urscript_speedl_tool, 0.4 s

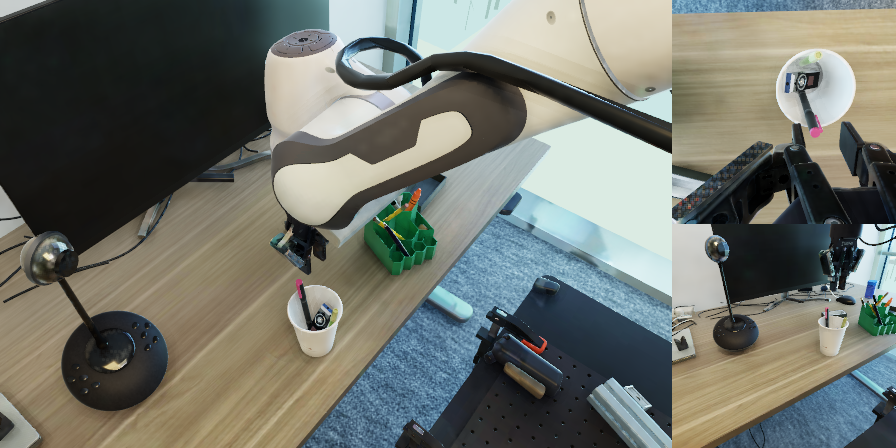R -35 627 482, -2 100 -4, -65 -4 -76, 32. Camera 842, 0 75 66, 100 0 0

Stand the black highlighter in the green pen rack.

speedl(in_tool([-0.025, 0.011, 0.018, 0.03, -0.02, 0.03]), a=5)
rq_move(163)
